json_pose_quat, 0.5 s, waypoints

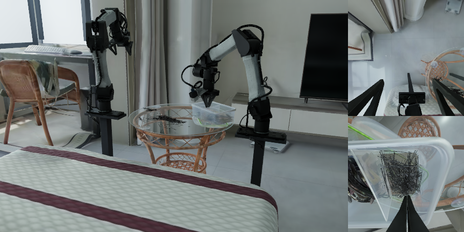R 180 -111 61, 1 0 -100, 56 83 1, 1. L 273 446 300, 44 -1 -90, 1 -100 1, 94. Camera -1223 -476 447, 89 35 -29, 37 -93 1
{"right": {"position": [0.180, -0.111, 0.061], "rotation": [0.006, 0.295, 0.956, 0.001], "gripper": 0.001}, "left": {"position": [0.273, 0.446, 0.300], "rotation": [0.005, 0.974, 0.007, 0.225], "gripper": 0.094}}

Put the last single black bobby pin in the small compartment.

{"right": {"position": [0.177, -0.114, 0.053], "rotation": [0.002, 0.295, 0.956, -0.004], "gripper": 0.016}, "left": {"position": [0.273, 0.445, 0.300]}}
